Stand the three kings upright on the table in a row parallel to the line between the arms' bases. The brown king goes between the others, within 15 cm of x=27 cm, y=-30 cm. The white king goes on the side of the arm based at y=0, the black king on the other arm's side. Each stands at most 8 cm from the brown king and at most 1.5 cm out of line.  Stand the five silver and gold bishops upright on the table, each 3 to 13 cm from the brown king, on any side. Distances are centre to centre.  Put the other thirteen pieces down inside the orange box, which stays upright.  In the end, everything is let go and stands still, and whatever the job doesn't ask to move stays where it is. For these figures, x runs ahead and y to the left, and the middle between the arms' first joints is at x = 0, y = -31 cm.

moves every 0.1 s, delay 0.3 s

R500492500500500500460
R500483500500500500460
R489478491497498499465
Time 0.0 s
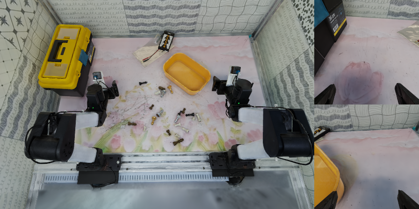C569 R578690360495540592600506502084 L429693354490546588599499512084

R478474483494496498484
R474480481492495497492
R474494476488496496500
R475507471484497495500
R473511467483497495500
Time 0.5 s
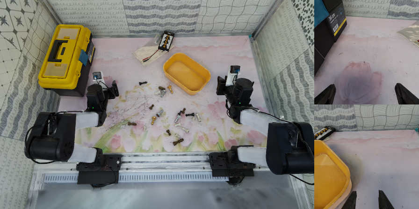C569 R571683356491542590600506508030 L429693354490546588599499512084

R482506476487499496500
R484503477489500496500
R481503476488500495500
R474502471488498495500
R483499479491500497500
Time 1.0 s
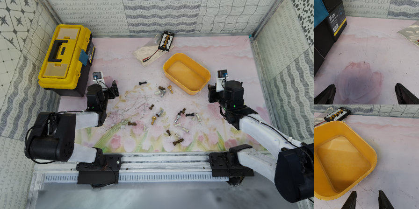C569 R561686345487558580599502515030 L429693354490546588599499512084

R485500479491501496500
R482501476490500496500
R474500472489498496500
R483499480491500497500
R485501479490501496500
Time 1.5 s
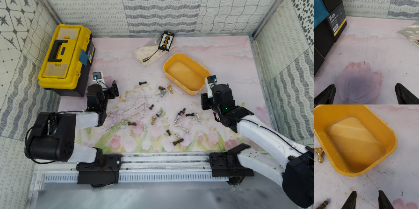C569 R549689334484570569597499523030 L429693354490546588599499512084

R482504476489501495500
R475505471488499494500
R482502478491500495500
R485502479491501495500
R483503477490501495500
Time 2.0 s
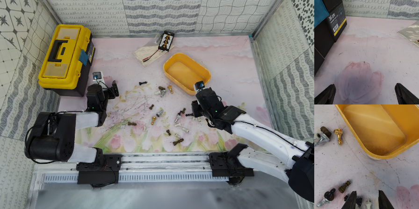C569 R538690323482580558595499531030 L429693354490546588599499512084

R475504472488499495500
R482502479491500496500
R483502478490500495500
R480503475489499495500
R473505470487497495500
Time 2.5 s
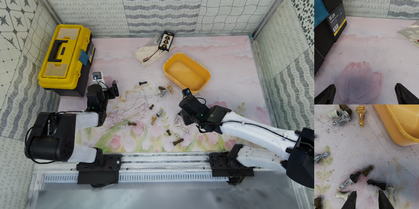C569 R528692314484588545593498536030 L429693354490546588599499512084

R481504476490498496500
R483504476490499496500
R484504476490499496500
R481504476490498496500
R486503481491499497500
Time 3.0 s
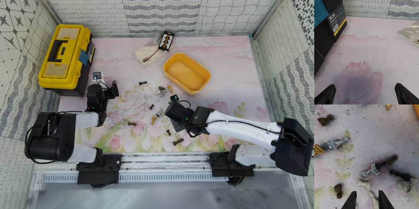C569 R519695305487593534591498540030 L429693354490546588599499512084

R490504484492499497500
R492504486493499497500
R492505487494499497500
R493504488495499497500
R495503490496499498500
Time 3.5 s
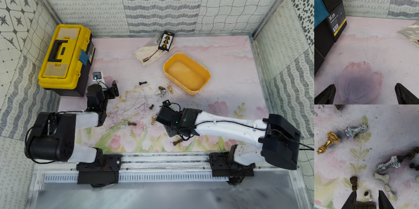C569 R512697298489596524590500544030 L429693354490546588599499512084

R497501493497500498500
R498502495
R499504496
R499506497
R499505497
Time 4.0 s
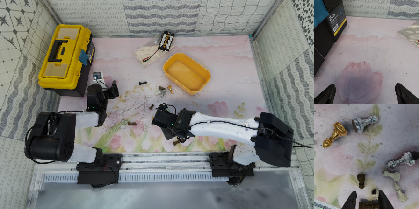C569 R510699295489597520590500545030 L429693354490546588599499512084

R500504498
R501503497
R502503497
R502503497
R503503497
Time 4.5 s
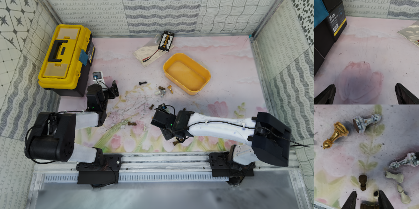C569 R509700295489597520590501544030 L429693354490546588599499512084

R503503497
R503503497
R503503497
R503502497
R503502497
R503501497
R503501498
R503501498
R503501498
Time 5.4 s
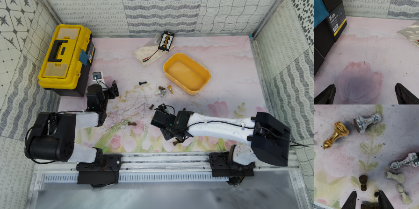C569 R509700295490597520590501544030 L429693354490546588599499512084

R503501498
R503501498
R503501498
R502501498
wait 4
R499505499500499500500
R497510498
R495515496500498500500
R494517496500497500500
R494512498
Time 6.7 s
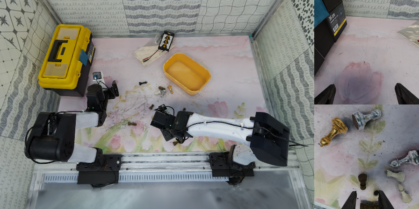C569 R510701294491598519589499545030 L429693354490546588599499512084

R495510500
R496509501
R497510501
R497508501
R497508501
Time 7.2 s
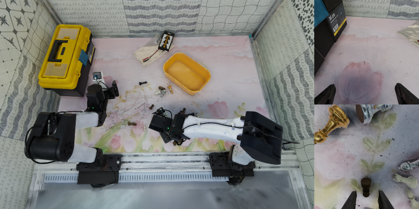C569 R509706293492598518589499546030 L429693354490546588599499512084

R498508501
R499508501
R499507501
R498505501
R498503501
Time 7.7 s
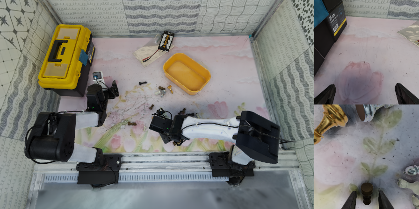C569 R509709293492598518589499546030 L429693354490546588599499512084

R498503501
R499502501
R499502500
R499502500
R499502500
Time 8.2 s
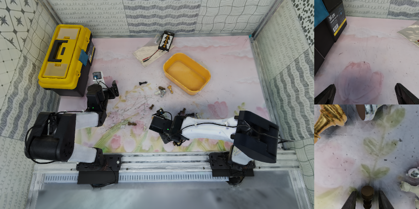C569 R508710293491598519589499546030 L429693354490546588599499512084

R499502500
R499502501
R499502500
R500502500500500501471
R500502500500500501471
R501502500500500500487
R501502500500500500487
R501502500500500500487
R501502500
R501502500
R501502500
R501502500
R501502500
R501502500
R501502500
R501502500
R501495500
R501487500
R504469505
R505451511500499500490
R510441528499499501490
R516440544498498501490
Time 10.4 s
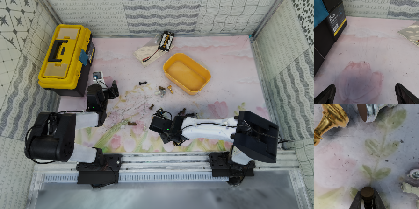C569 R509710293492598518589499546015 L429693354490546588599499512084

R525456547497498498490
R528470540496495496490
R525477533495493496490
R516483520496493498490
R514486524497494498490
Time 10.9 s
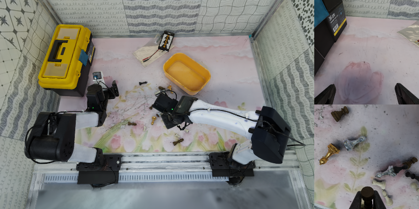C569 R513693309492598517590500544015 L429693354490546588599499512084

R516489527496495498490
R518488536496495498490
R514488529498497499490
R514488526498495499490
R515488528497495499490
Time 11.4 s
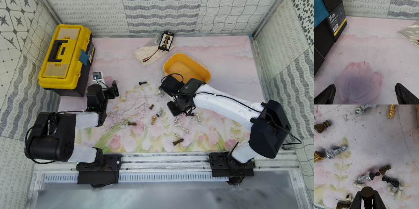C569 R520689320494599512588500547015 L429693354490546588599499512084

R517487536496495499490
R515489529498497499490
R515489526497496499490
R517490527496496498490
R519489535496496499490
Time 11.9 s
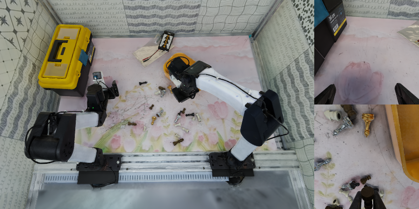C569 R525687335495599510588499548015 L429693354490546588599499512084

R517491527497497499490
R518494524497497499490
R518496525496496498490
R519498534496496498490
R517498526497497499490
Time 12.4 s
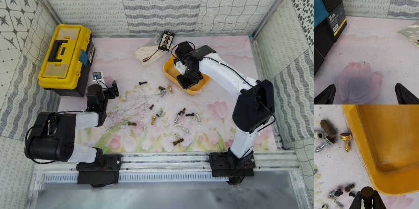C569 R531686346497600507587499550015 L429693354490546588599499512084

R517505522496497499490
R516512519495497499490
R515517525496497499490
R514524520497498499490
R512524513
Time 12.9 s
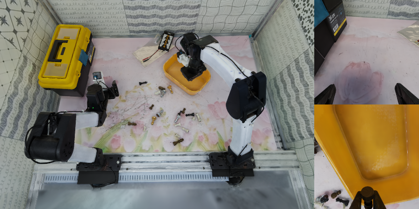C569 R535689358499600504585499552015 L429693354490546588599499512084

R507520509
R505515506
R505515505
R505515504
R505514503
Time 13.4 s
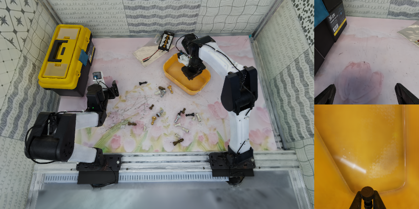C569 R538699363500600501584499554015 L429693354490546588599499512084

R505513502
R505511502
R505507502
R505507502
R505508501
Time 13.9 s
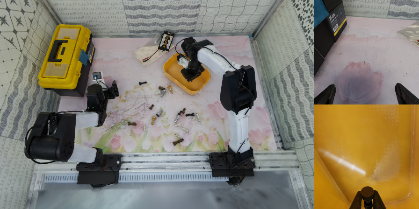C569 R538704364500600501584499554015 L429693354490546588599499512084

R506509500
R506507500
R506504500
R505502501
R505501500
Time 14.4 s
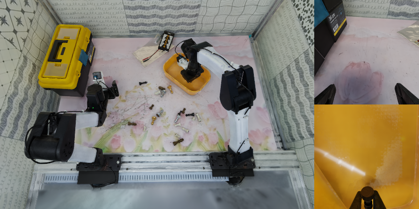C569 R538707364500600502584499554015 L429693354490546588599499512084

R506501500498500500514
R506501500498500500512
R506501500498500500510
R505500500
R505500500
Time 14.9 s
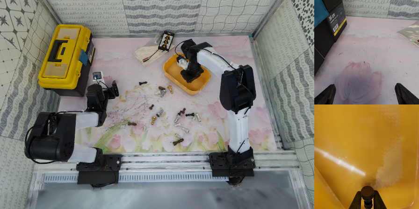C569 R538707364500600502584499554026 L429693354490546588599499512084

R504499500
R503498500
R503498500
R503498500
R503498500
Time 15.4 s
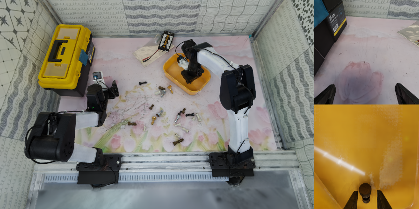C569 R539708364500600501584499554026 L429693354490546588599499512084

R502498500
R500497501
R499498500
R498498500
R499498500
R499498500
R499499500
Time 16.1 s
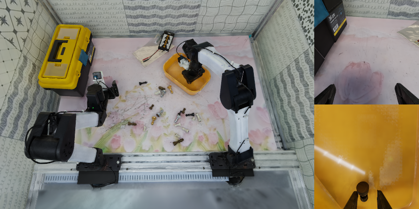C569 R540707364500600500584500554026 L429693354490546588599499512084

R498499500
R498498500
R498498500
R499498501
R499498501
R498498501
R498499501
R498499501
R498499501
R498499501
R498499501
R499499501
R499499500
hold
R499491500
R499483500
R499462498
R498446495
R496441475500496500500
R493440455500493500500
R493454442499491500506
R489468442500490500506
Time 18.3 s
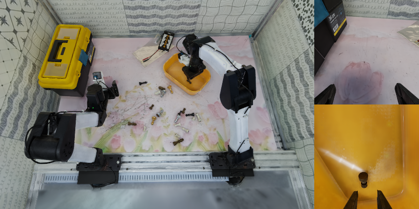C569 R539697365500600501584500554026 L429693354490546588599499512084

R490483447501490501500
R493492463501493501500
R492495467503493501500
R490495468505493502500
R490496459505492502500
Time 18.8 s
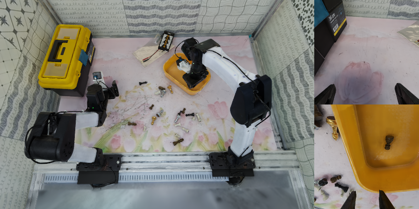C569 R537688343501600496577502563031 L429693354490546588599499512084

R491493469505494502500
R491494472506494503500
R491498470505494503500
R491501460504493502500
R491498468504495502500
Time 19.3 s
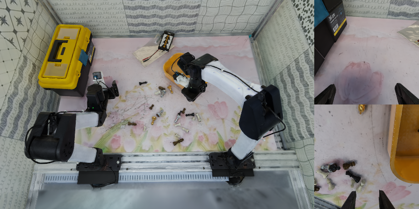C569 R535689330501600497571502571031 L429693354490546588599499512084

R491499470505496503500
R491502469505496503500
R492505460504495502500
R493502470504496502500
R493504474504497503500
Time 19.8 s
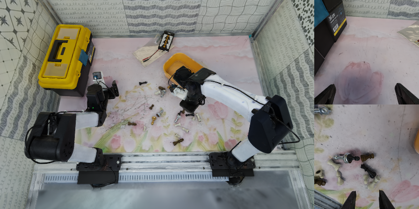C569 R532691315501600497563502577031 L429693354490546588599499512084

R493506476504498503500
R494508474504497503500
R494505479504498503500
R496505487504500503500
R496507492504501503500
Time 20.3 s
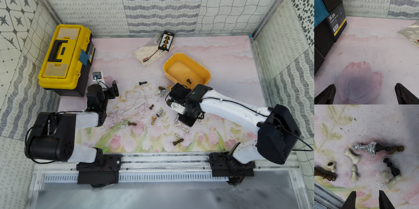C569 R530695302502600497556501583031 L429693354490546588599499512084

R497508493504500503500
R498507493503500503500
R497505495503500503500
R497502497503500503500
R498503497503500503500
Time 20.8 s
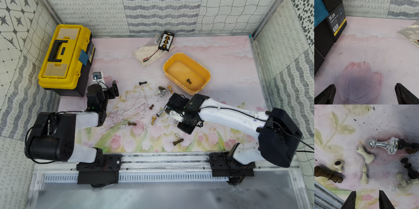C569 R529699298502600497555501584031 L429693354490546588599499512084

R499505497503501502500
R500507497503501502500
R499504498503501502500
R499502499503501502500
hold
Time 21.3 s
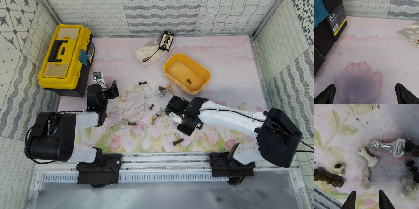C569 R529702297501600498554501584031 L429693354490546588599499512084

hold
R501500498
R501500498
R501499498
R499498500
